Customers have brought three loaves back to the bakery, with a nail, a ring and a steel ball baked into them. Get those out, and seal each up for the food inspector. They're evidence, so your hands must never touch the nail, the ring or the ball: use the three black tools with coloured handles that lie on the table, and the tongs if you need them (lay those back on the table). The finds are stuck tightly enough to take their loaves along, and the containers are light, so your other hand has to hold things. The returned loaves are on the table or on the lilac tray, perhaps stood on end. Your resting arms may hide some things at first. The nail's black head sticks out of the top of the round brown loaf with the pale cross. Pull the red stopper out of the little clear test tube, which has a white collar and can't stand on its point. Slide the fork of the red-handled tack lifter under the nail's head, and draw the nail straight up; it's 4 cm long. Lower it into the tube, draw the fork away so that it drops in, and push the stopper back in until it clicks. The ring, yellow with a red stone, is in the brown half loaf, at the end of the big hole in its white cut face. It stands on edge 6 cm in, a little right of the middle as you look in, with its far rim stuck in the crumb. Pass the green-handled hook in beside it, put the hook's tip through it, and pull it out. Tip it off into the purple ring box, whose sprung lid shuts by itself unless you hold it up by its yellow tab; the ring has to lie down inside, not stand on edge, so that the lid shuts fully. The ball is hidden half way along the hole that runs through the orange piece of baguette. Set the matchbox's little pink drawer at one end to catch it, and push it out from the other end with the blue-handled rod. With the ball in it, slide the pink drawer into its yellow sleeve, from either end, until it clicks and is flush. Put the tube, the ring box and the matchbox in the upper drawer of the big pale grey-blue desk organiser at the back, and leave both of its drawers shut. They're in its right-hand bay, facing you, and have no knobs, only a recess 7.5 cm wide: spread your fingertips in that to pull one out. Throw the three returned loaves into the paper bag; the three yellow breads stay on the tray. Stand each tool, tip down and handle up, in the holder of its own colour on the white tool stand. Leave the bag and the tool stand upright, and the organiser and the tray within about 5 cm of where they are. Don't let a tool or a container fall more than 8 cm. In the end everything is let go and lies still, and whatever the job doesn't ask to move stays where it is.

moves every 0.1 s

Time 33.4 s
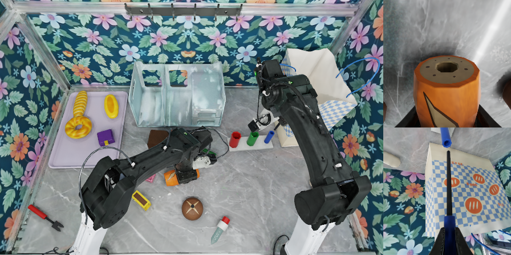C558 R575647362555574538455488589015 L491703327497600498531499405056

L510508506503502497490
L509505505502501497490
L508505504502501498490
L507504504
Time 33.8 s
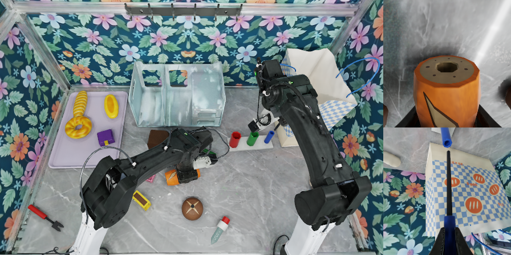C558 R575647362555574538455488589015 L492704328498600500529500404056

L506504503
L505503502
L503502502
hold
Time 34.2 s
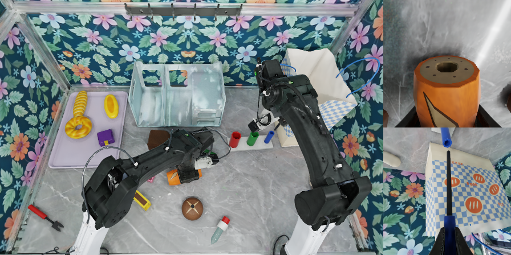C558 R575646362555574538455488589015 L493705328499600501529501404056

hold
hold
R501501500499500504490 L500500501500499499532
R502504499498499507490 L500500501500499499532
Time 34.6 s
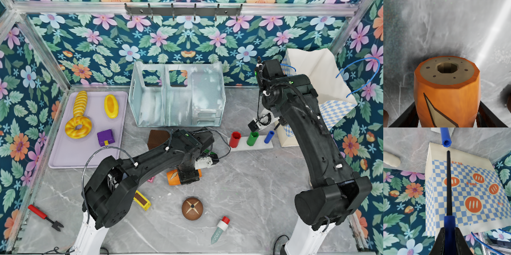C558 R575646362554575538455487588015 L493705329500600501529501404075

R500505499498498506490 L499487500500499500522
R500506499498499505490 L497474498
R499505500498499503490 L489466495499495500500
R498506500498499503490 L480462490500492500500
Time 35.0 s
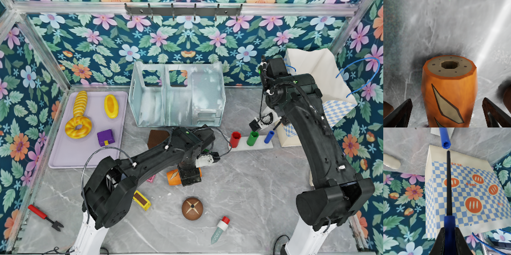C558 R575646362552576538455486588015 L493702329500600501529501404087

R499506500498499502490 L467465483499487500500
R499505500 L458467479500483499500
R500505500 L460475483500482499500
R500504500 L460483483500481499500
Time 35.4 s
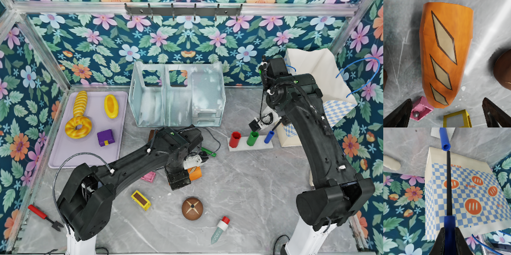C558 R575646362550577538455486588015 L482695323499600500541501409087

R500504500 L462489481500481498500
R500503500 L461492479500480498500
R500503500 L462491479501480497500
R500503500 L465492480502480497500
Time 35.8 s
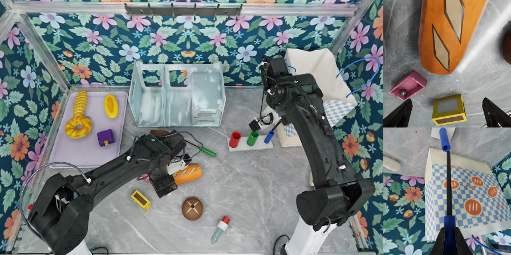C558 R575647362550578538455486588015 L470694316497600499556500417087

R500503500 L468495479502481497500
R500502500 L478496485502485497500
L482497488502486497500
L485498490502488497500
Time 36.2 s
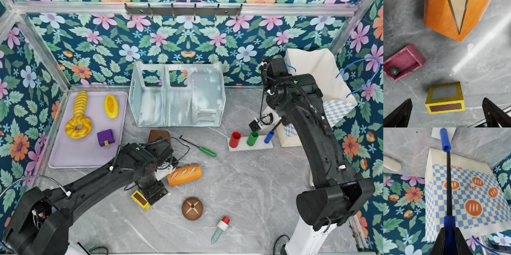C558 R575647362550578538455486588015 L462694310498600499566501425087

L483499489501488498500
L485497489501490498500
L488497492501491498500
L489497492501492498500
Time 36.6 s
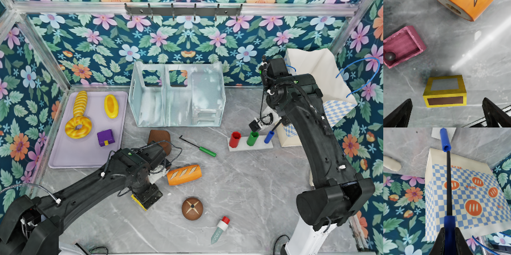C558 R575647362550578538455486588015 L458695307498600500572501430087

L490497493501493498500
L490497493501493498500
L490497493501493498500
L491498493500494498500
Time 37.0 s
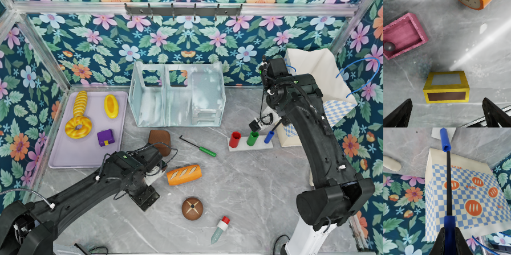C558 R575647362550578538455486588015 L456695306498600500574501433087

L493498495500495498500
L495497496500496498500
L497497497500496498500
L498496497500497498500
L498496497500497498500
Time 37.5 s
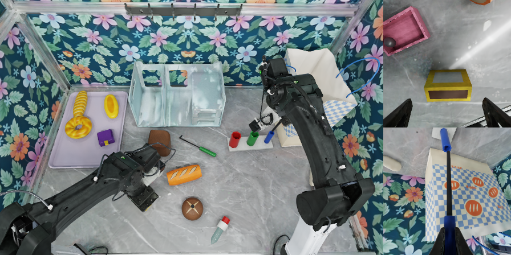C558 R575647362550578538455487588015 L455695305498600500576501434087

L498496497500497498500
L498497496500497498500
L498499497
L499500497
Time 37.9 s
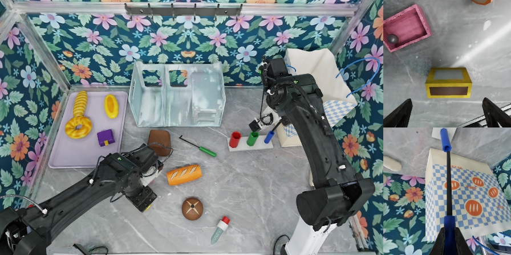C558 R575647362550578538455487588015 L454694305500600501577501436087

hold
hold
hold
R501501501 L499510498
R501502501 L499520497
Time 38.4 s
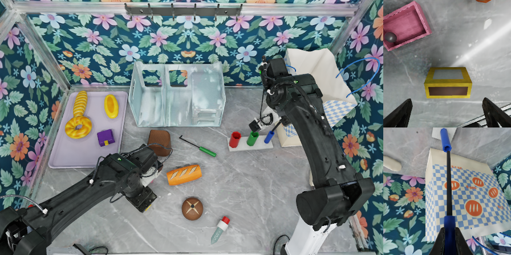C558 R575647362550578538455487588015 L454696304500600500578500437087

R501503501 L500526498
R501505501 L503526502
R501507502 L506526506
R501509503 L506526507
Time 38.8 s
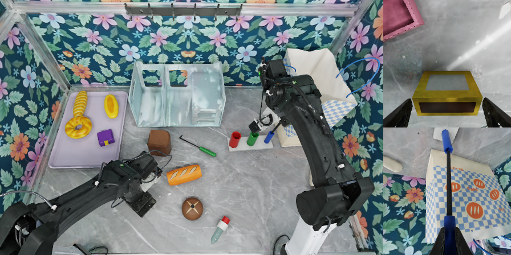C558 R575649362550578537455488588015 L453703302499600498578500437087

R501509504500500501490 L506518507
R501509504 L505510506
R501512505498500501490 L505504506
R500517506495500501490 L504504504
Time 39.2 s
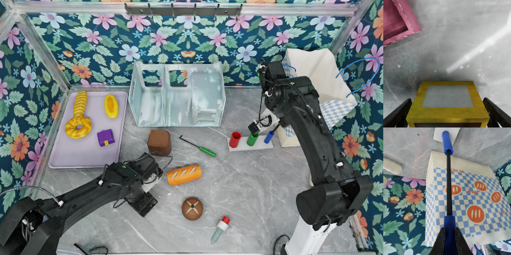C558 R575651362551579535455489589015 L453706303500600500578500437087

R500523509493500501490 L503504502
R500525511492500501490 L502504502
R500516507494500501490 L501503501
R500512505496499502490 L500502501
